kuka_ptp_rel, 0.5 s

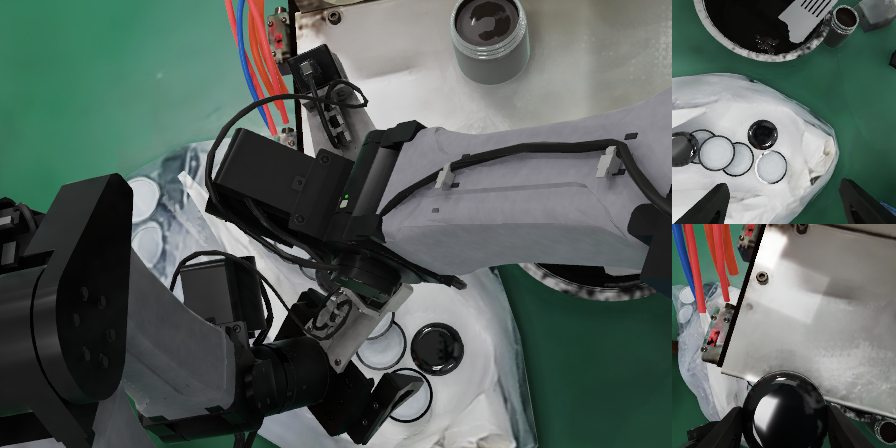R joints 54 110 68 -23 26 43, 307 68 342, 56 3 -83, 7 -100 1, 59. L joints -7 120 19 26 33 49, 202 118 196, 13 -56 -82, -89 -43 16, 80. Camera 18 -5 1013, 36 15 -92, -24 -94 -25

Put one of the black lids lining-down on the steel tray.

R: PTP_REL {A1 -3.59, A2 5.79, A3 8.41, A4 -1.06, A5 -1.20, A6 -4.02}
R: GRIP(52.0)
